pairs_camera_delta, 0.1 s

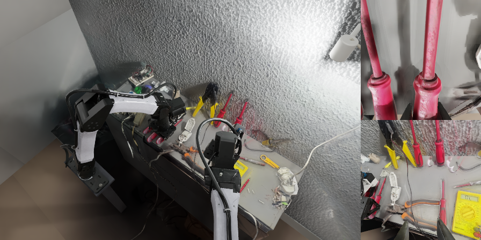R 139 91 840, 14 -25 96, 86 50 0, 29. L -74 74 1089, 2 55 84, 78 51 -35, 24. Camera 986, 0 -54 -84

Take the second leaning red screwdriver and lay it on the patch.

R: position x=+1 y=+4 z=+7 rotation rx=-1.0 ry=+0.0 rz=+0.1 grip=+1 | L: position x=-7 y=+9 z=+11 rotation rx=-0.6 ry=-1.7 rz=+1.1 grip=-14
